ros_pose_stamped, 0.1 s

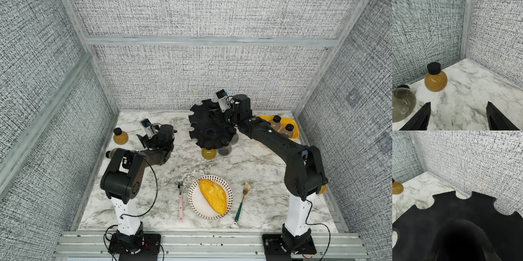R 519 -18 252, 70 61 -39, 65 -76 -1, 38. L 461 322 159, 66 73 -19, 74 -67 5, 67. Camera -126 66 888, 63 0 -77, 0 -100 0
right_pose: {position: {x: 0.5192, y: -0.0177, z: 0.2519}, orientation: {x: -0.781, y: -0.287, z: -0.518, w: 0.198}}
right_gripper: {position: 0.0376}
left_pose: {position: {x: 0.4609, y: 0.3222, z: 0.1594}, orientation: {x: -0.697, y: -0.328, z: -0.589, w: 0.244}}
left_gripper: {position: 0.0674}

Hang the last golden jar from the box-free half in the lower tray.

right_pose: {position: {x: 0.5192, y: -0.0178, z: 0.2519}, orientation: {x: -0.782, y: -0.286, z: -0.518, w: 0.198}}
right_gripper: {position: 0.0316}
left_pose: {position: {x: 0.4676, y: 0.3603, z: 0.1504}, orientation: {x: -0.689, y: -0.357, z: -0.562, w: 0.287}}
left_gripper: {position: 0.0675}
